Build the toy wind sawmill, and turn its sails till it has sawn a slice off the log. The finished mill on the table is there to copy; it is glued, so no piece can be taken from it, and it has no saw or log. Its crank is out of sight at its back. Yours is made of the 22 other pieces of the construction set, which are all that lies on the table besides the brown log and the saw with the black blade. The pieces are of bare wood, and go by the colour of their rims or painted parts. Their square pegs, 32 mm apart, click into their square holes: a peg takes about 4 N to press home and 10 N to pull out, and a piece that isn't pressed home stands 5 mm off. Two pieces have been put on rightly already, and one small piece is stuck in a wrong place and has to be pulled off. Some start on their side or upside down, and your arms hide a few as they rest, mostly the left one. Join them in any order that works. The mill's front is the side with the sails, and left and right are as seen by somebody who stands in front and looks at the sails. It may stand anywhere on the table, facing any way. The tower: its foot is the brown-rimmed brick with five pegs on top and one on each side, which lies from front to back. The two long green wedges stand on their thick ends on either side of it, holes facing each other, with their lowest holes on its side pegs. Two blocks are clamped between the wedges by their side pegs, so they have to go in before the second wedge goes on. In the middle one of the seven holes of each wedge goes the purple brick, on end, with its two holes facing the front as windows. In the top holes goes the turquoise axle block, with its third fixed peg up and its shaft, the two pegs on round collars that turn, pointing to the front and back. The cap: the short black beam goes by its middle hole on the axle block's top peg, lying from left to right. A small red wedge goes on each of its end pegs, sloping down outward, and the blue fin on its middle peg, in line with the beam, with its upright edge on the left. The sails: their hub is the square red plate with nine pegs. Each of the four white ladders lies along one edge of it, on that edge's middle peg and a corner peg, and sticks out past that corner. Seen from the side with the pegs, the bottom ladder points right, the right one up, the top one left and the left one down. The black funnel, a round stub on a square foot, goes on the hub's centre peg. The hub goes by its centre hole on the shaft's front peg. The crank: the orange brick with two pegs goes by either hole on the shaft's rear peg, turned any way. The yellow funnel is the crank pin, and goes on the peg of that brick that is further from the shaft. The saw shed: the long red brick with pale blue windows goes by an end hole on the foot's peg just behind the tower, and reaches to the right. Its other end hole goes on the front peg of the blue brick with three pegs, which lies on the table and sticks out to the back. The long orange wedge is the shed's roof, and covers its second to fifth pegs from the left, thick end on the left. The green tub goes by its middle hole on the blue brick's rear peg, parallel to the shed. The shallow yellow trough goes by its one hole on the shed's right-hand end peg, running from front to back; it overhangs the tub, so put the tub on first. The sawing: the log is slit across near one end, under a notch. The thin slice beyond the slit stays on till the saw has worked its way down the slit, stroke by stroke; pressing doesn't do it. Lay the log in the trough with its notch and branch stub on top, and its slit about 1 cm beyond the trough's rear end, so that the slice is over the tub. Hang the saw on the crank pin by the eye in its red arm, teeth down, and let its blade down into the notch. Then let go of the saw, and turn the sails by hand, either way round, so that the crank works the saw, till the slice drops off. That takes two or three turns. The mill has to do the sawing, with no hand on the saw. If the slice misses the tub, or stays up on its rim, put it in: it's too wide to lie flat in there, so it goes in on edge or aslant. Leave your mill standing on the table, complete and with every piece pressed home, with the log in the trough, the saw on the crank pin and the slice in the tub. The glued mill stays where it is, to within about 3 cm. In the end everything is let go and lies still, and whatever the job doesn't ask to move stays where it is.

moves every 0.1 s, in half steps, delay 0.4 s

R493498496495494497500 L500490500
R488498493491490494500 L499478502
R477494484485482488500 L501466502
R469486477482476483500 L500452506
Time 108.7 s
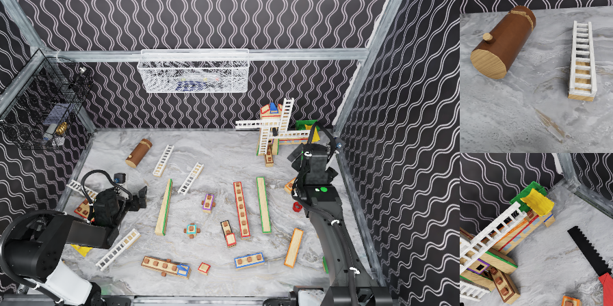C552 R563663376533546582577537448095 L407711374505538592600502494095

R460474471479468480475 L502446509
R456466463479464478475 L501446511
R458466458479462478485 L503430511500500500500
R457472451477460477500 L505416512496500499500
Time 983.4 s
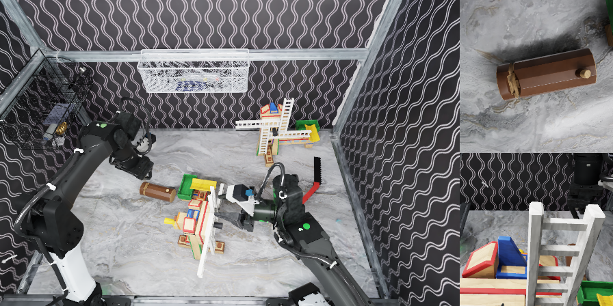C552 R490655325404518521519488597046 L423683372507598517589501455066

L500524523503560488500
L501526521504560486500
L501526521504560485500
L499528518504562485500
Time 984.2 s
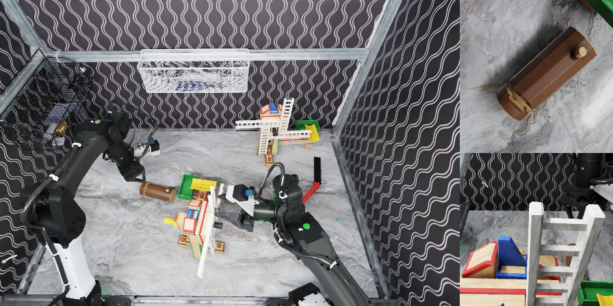C552 R490655325404518521519488597046 L419688375521597508551496414066

L501530513507558473500
L501530511510558472500
L501530513510556470500
L501532511513554468500
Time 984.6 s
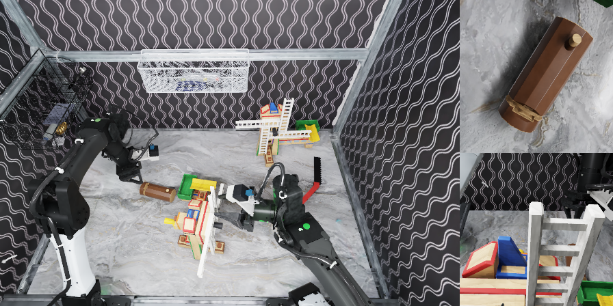C552 R490655325404518521519488597046 L417694376528596500526492404066

L501532511513552468500
L504532509513548468500
L508530508514542471500
L511520505511530476500
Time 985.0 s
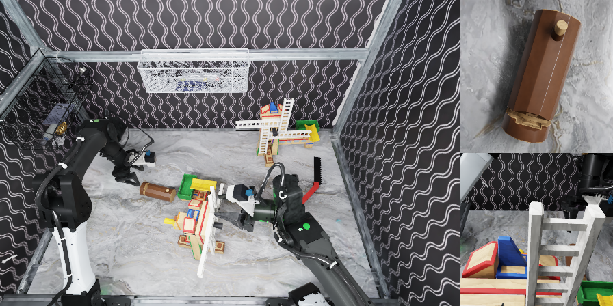C552 R490655325404518521519488597046 L415699378536593492500492400066

L516516502507518481500
L518518501504510485500
L518522501504506486500
L519528499501504488500
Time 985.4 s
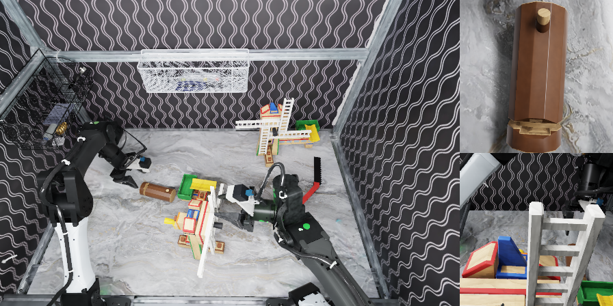C552 R490655325404518521519488597046 L413704379543589487479497402066

L520526503503502488500
L519524505503500488500
L519518505505500491500
L517512505505500491500
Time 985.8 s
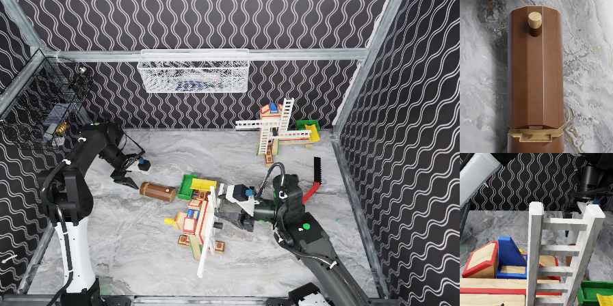C552 R490655325404518521519488597046 L414705378545588486473499404066

L517506507505500491500
L515502506503500490500
L515500506503500490500
L515500504503500490500
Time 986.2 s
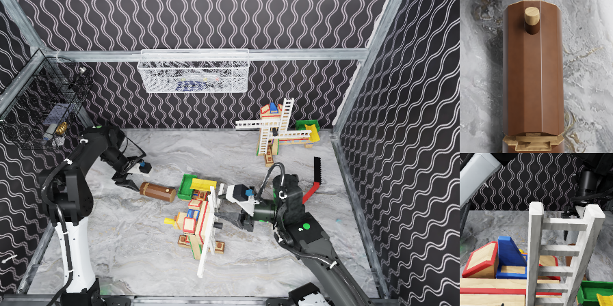C552 R490655325404518521519488597046 L414708378546588486473499404066

L513502506502500492500
L510502503502500494500
L506504500
L502504499
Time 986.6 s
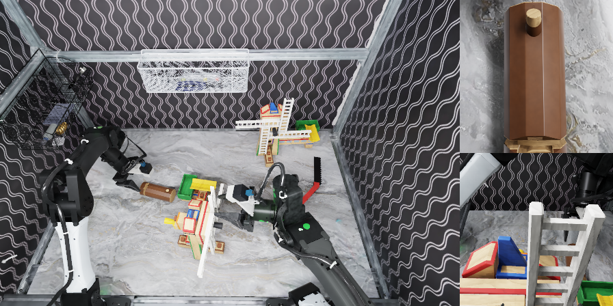C552 R490655325404518521519488597046 L415709378546588486473499404066

hold
hold
hold
L501506498
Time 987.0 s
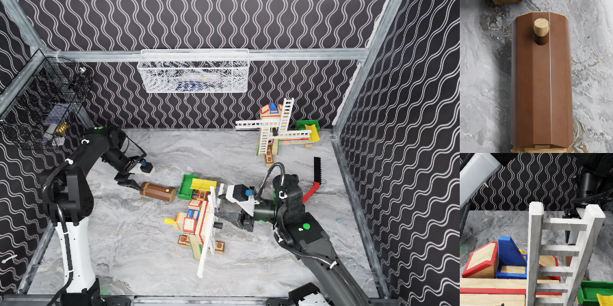C552 R490655325404518521519488597046 L416709379549586487473501404066

L504512499
L506516500
L508516500
L508516502502500501500
L508516502
L510520501
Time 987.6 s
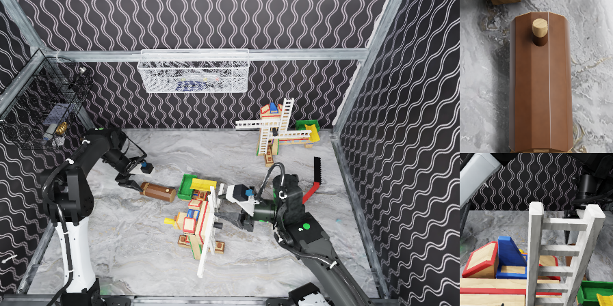C552 R490655325404518521519488597046 L417710378550586487473501404066

L513520499
L513524497
L515520500
L512518503504496501500
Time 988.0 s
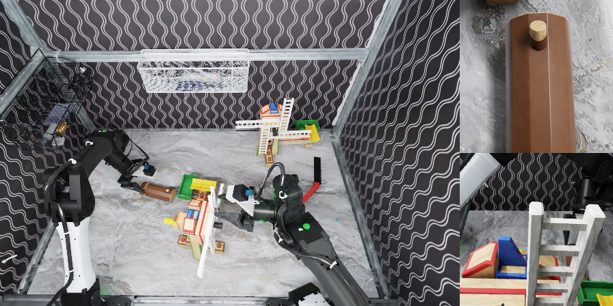C552 R490655325404518521519488597046 L418713378549586487472501404066

L511514505504494501500
L511512505504494501500
L511510505504496501500
L509502506
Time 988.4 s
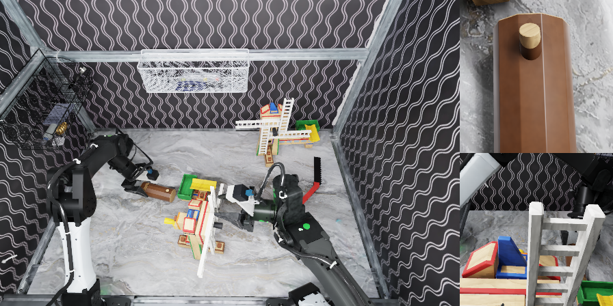C552 R490655325404518521519488597046 L420717376549586485471500404066

L507502506
L507502504
L506506500
L508504502
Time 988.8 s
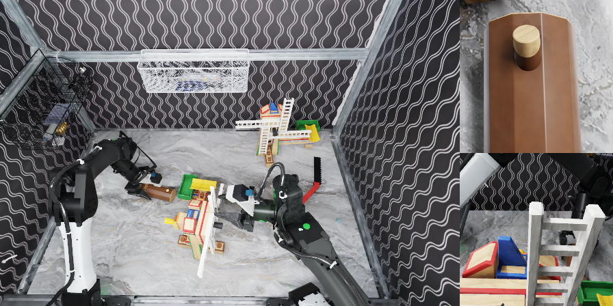C552 R490655325404518521519488597046 L422721376549586485471500404066

L505502503
L505500505
L503498503
L501496502
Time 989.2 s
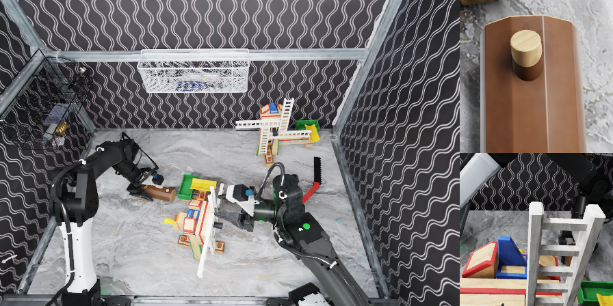C552 R490655325404518521519488597046 L424723375549586486471501404066

L501492502
L499492502
L499492502
L499492502
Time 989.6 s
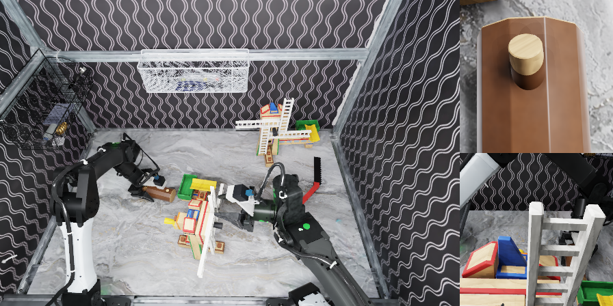C552 R490655325404518521519488597046 L424724375549586486471501404066

L499490504
L499490504
L499490504
L499490502
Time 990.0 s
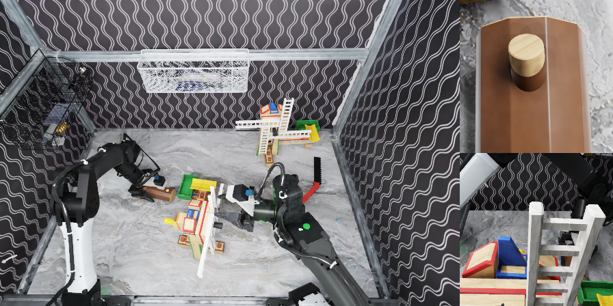C552 R490655325404518521519488597046 L424725375549586486471501404066

L499492502
L499492502
L499496502
hold
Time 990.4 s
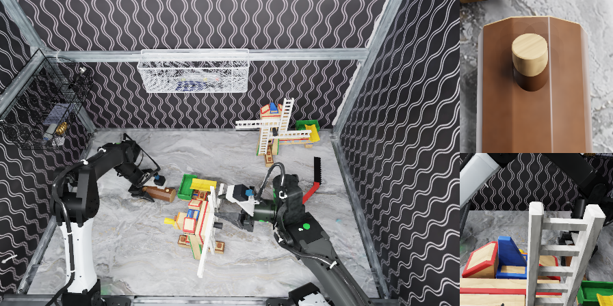C552 R490655325404518521519488597046 L424725375549586486472500404066

hold
hold
L500502500498500499460
L500502500498500499460
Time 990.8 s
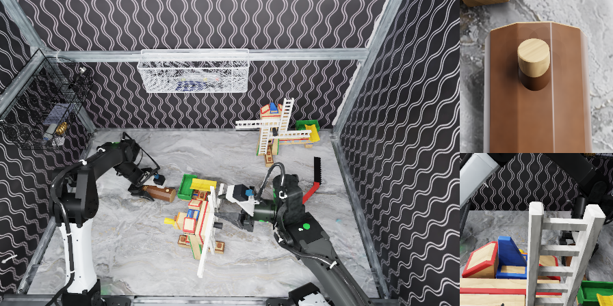C552 R490655325404518521519488597046 L424723376549586488472502404066

L500502500498500499460
L500502500498500499460
L500502500498500499460
hold
hold
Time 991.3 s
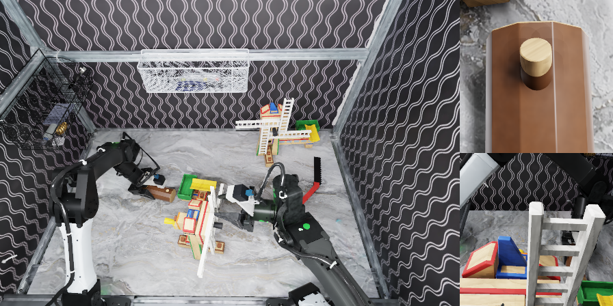C552 R490655325404518521519488597046 L424723376549586488472502404052

hold
hold
L501504498
L501506498
L501506498
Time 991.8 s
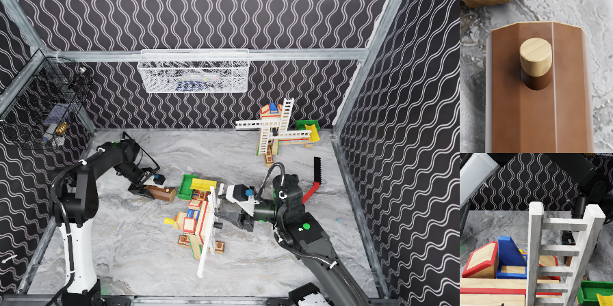C552 R490655325404518521519488597046 L424723376549586488472502404052

L501504498
hold
hold
hold
L500486500
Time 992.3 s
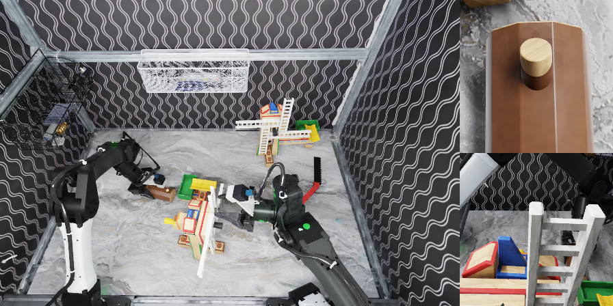C552 R490655325404518521519488597046 L424723376549586487472501404052

L500472500
L499444502504500499490
L501420502508500500490
L501394502521500499490
L501368504533500499490
L500342506546498498490
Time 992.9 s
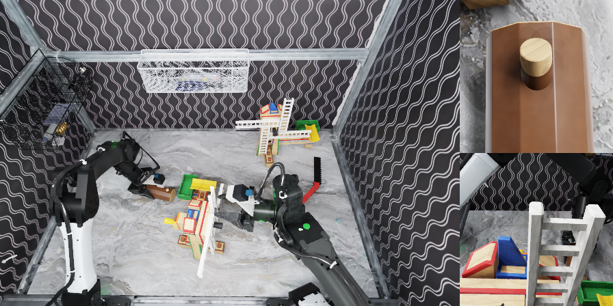C552 R490655325404518521519488597046 L424722376549586487472501404052

L502338501551498497490
L527354501542496497490
L552372508535494495490
L577412512516494494490
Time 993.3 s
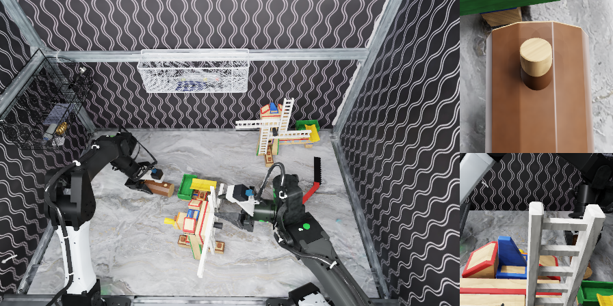C552 R490655325404518521519488597046 L424714377549587490472505404052

L591436516504492493490
L587450517497490495490
L584478512486486496490
L583502506478486498490
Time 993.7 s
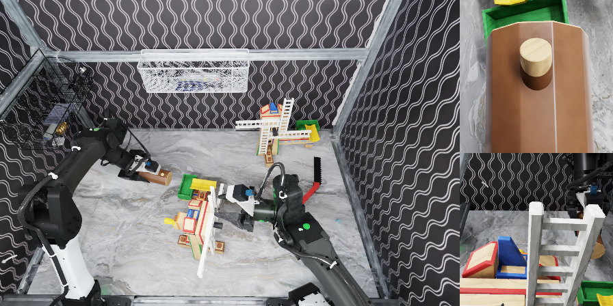C552 R490655325404518521519488597046 L429690376551586509473525407052

L582512501475486500490
L583510498475486502490
L583506493479486503490
L577504492481486501490
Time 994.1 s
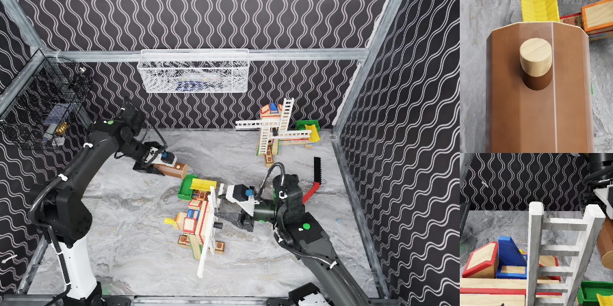C552 R490655325404518521519488597046 L444683377553585507474524406052

L549502495487488501490
L538504498489488501490
L533506499493490502490
L535506501494492500490
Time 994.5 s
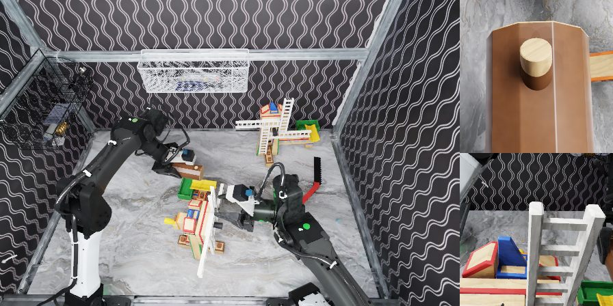C552 R490655325404518521519488597046 L456686377552586498477512403052

L535508501496494501490
L529502501
L517506507
L508506510504496499490
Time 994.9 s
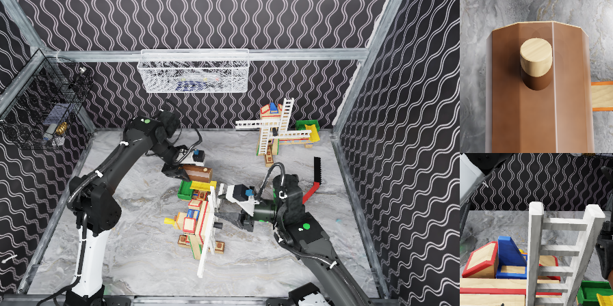C552 R490655325404518521519488597046 L464688374550586492481502402052

L505510512507496498490
L504516509506498500490
L505516512507498498490
L506502516511498497490
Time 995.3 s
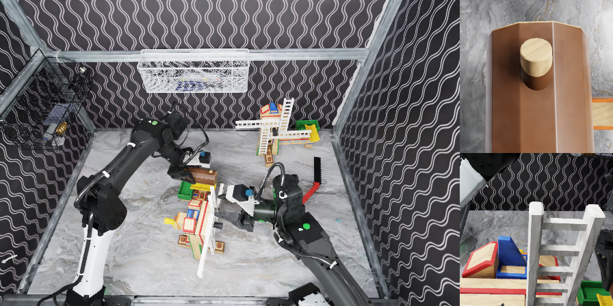C552 R490655325404518521519488597046 L468689373550586490482499402052

L506494516512498495490
L507490514511498497490
L507484514512498495490
L505482514512498495490
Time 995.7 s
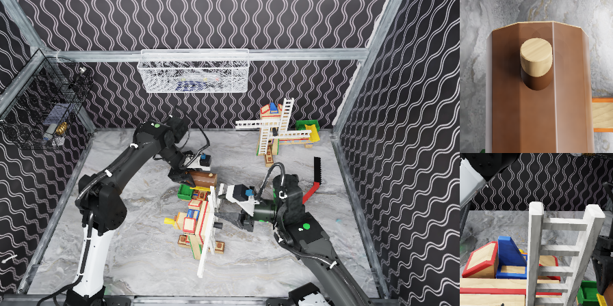C552 R490655325404518521519488597046 L467693372548587487482495402052

L505482514511498497490
L505482512511498497490
L503482511511498497490
L502482507509498496490
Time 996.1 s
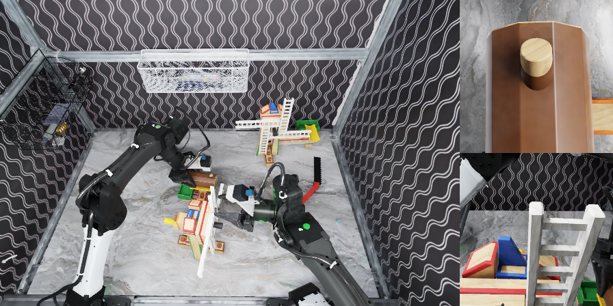C552 R490655325404518521519488597046 L467695372548587487482496402052

L501480504509500498490
L501482504506500500490
L499488502
hold
